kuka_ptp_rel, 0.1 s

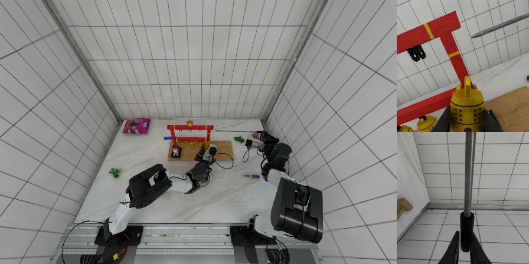R joints -22 87 35 50 -20 -89, 429 -409 215, 100 -3 -3, 3 -1 100, 13. L joints -59 131 71 68 -51 26, 392 -103 144, 99 -15 7, -12 -93 -35, 36. Camera -47 -62 794, 64 1 -77, 0 -100 -1

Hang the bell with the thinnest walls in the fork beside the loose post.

R: PTP_REL {A1 0.02, A2 0.10, A3 0.04, A4 0.08, A5 -0.07, A6 -0.08}
R: GRIP(0.0)
L: PTP_REL {A1 -0.47, A2 1.13, A3 0.98, A4 1.70, A5 -1.00, A6 -0.74}
L: GRIP(22.2)
